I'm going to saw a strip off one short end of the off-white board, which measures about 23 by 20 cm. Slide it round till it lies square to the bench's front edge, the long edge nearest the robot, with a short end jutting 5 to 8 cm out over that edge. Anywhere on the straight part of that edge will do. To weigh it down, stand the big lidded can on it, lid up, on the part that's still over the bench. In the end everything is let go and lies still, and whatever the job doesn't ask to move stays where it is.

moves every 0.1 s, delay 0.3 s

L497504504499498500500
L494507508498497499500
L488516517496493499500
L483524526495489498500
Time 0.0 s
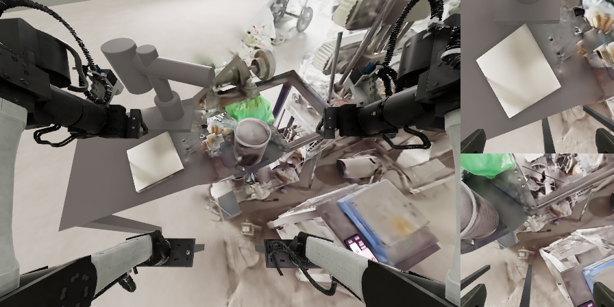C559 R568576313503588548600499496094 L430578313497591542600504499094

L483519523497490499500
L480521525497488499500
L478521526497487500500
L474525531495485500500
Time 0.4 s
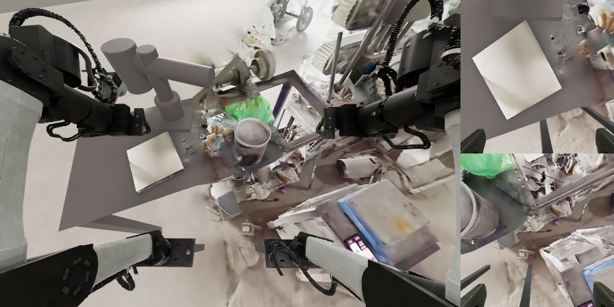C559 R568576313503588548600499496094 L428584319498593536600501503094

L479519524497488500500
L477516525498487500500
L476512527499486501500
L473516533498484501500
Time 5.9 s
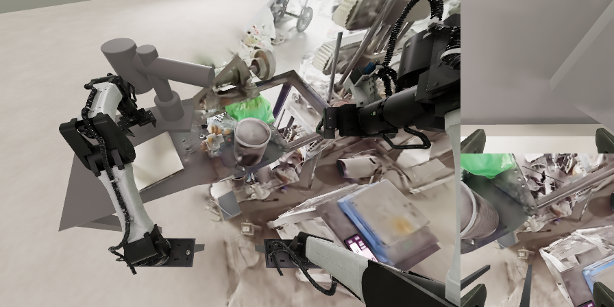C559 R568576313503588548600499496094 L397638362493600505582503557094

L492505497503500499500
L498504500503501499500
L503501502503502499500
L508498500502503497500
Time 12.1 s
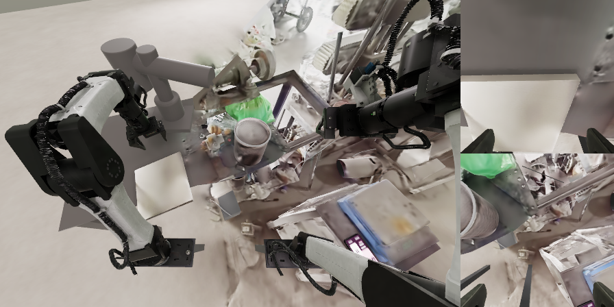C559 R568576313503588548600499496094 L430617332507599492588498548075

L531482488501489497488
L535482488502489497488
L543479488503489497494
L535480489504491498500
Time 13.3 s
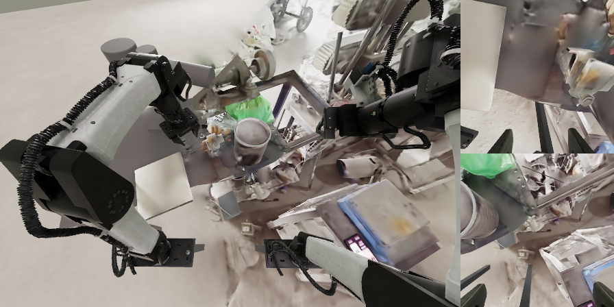C559 R568576313503588548600499496094 L465605326513599498577491563043

L533482506510490497500
L535484509511489497500
L541484511511489497500
L534485511511491498500
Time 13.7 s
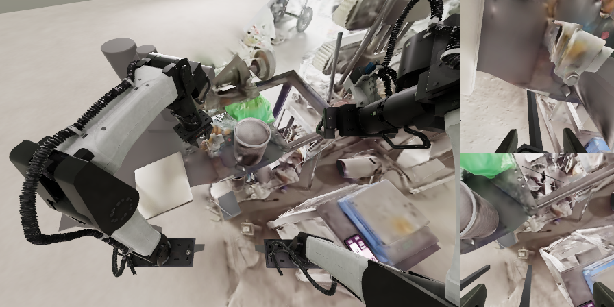C559 R568576313503588548600499496094 L477605323514599499574490567039

L533490513510491498500
L533497515508490499500
L536499517508490500500
L533499516507492500500
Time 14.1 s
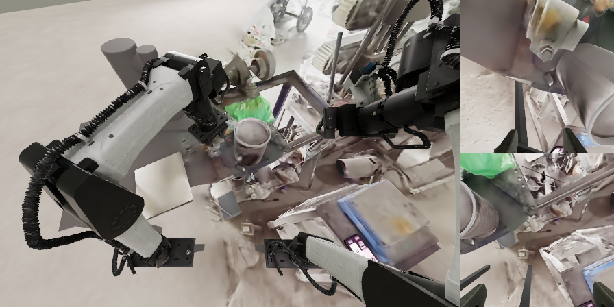C559 R568576313503588548600499496094 L489601322517598505570484569039

L527499515507492500500
L521498515507492500500
L519497514507493500500
L518497514507495500500
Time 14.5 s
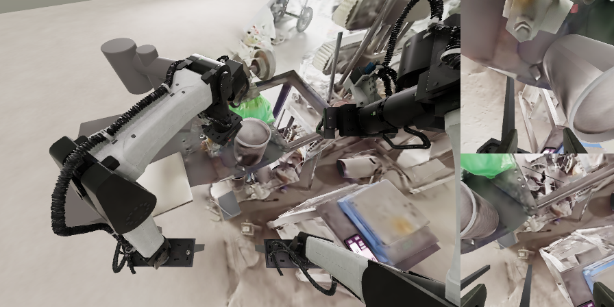C559 R568576313503588548600499496094 L498603323517598506567484572039

L515498514507495500500
L513498513507496500500
L512498513507496500500
L512497513507497500500
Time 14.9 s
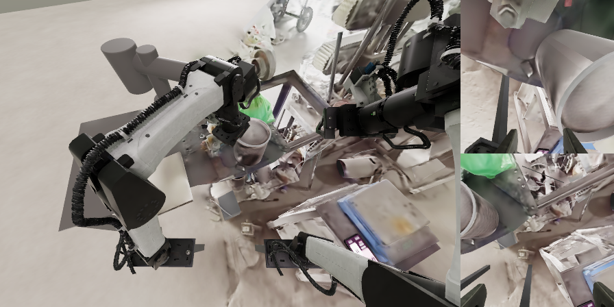C559 R568576313503588548600499496094 L504603324517598508565483574039

L512498514506497500500
L512498513506497500500
L509498512506497500500
L506497511506497500500
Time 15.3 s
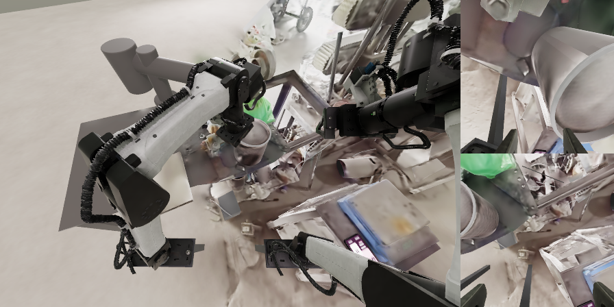C559 R568576313503588548600499496094 L507604324516598509564482575039

L504496511506497500500
L503496512506498500500
L503496511506498500500
L503496511506498500500
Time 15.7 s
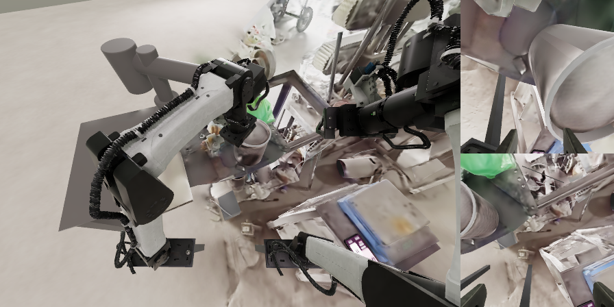C559 R568576313503588548600499496094 L508604325516598509563483575039

L503496510505498500500
L503497507504499500500
L502499504
hold
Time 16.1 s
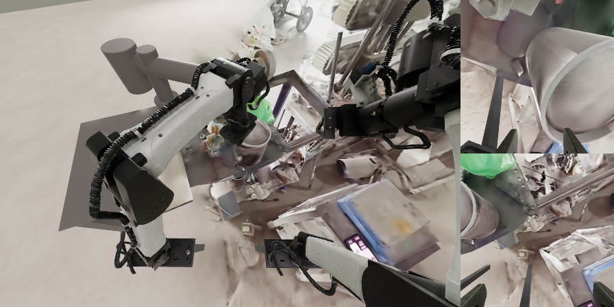C559 R568576313503588548600499496094 L508604326516598512563481575039

hold
hold
hold
hold
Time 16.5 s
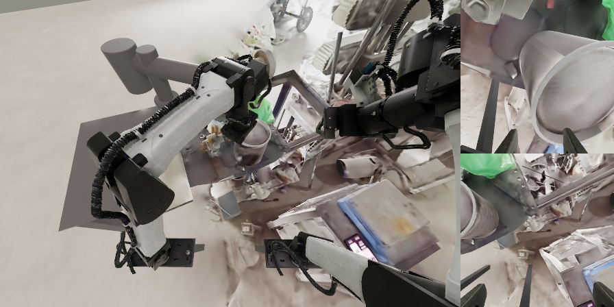C559 R568576313503588548600499496094 L509603328516598515562478575039

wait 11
L500506500
L501510501
L502517501
L503519503
L503518503501500498486
L503512504502500497486
